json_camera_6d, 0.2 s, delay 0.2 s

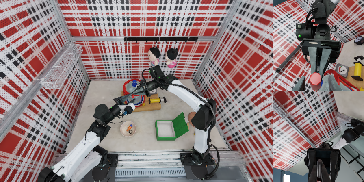R -18 17 672, -91 42 -3, 39 86 32, 7. L -25 38 635, 75 -58 31, 49 81 33, 37. Camera 837, 1 -66 -75
{"right": {"position": [-0.018, 0.017, 0.672], "rotation": [-0.158, -0.279, 0.947, 0.388, 0.865, 0.319], "gripper": 0.007}, "left": {"position": [-0.025, 0.038, 0.635], "rotation": [0.440, 0.096, -0.893, 0.489, 0.809, 0.328], "gripper": 0.037}}

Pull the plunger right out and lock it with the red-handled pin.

{"right": {"position": [-0.018, 0.017, 0.672], "rotation": [-0.160, -0.281, 0.946, 0.388, 0.864, 0.322], "gripper": 0.000}, "left": {"position": [-0.026, 0.037, 0.635], "rotation": [0.446, 0.094, -0.890, 0.493, 0.804, 0.331], "gripper": 0.005}}
